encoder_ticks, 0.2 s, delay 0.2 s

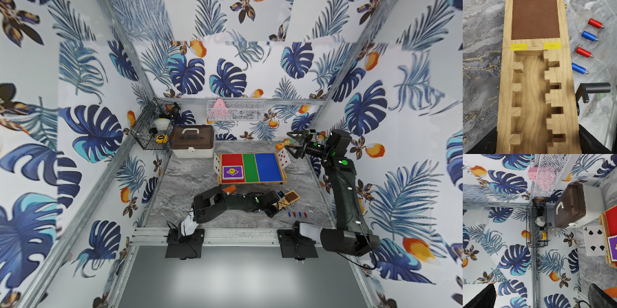R joints -9 70 83 -30 -61 70, 329 -206 444, 59 79 -15, -3 -17 -99, 83. L joints -73 118 75 -6 1 -13, 150 -199 60, 17 -63 -76, -89 -43 16, 64. Camera -122 62 899, 63 0 -78, 0 -100 1
1945,2847,2992,1711,1357,2845,83,1215,3391,2907,1977,2057,1905,64

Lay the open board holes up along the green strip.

1945,2847,2992,1711,1357,2845,84,1333,3142,2825,2048,2169,1579,23
